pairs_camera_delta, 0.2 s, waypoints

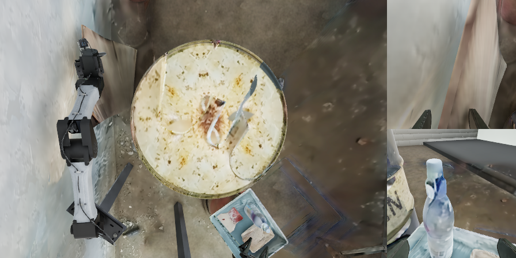R 309 546 1273, 48 -86 16, 86 50 12, 92. L -453 -287 1129, -48 -54 69, 88 -30 38, 40. Camera 1850, 10 8 -99

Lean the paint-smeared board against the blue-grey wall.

R: position x=+0 y=+0 z=+0 grip=+1 | L: position x=-14 y=+11 z=-24 rotation rx=+0.3 ry=-8.3 rz=-6.7 grip=+1
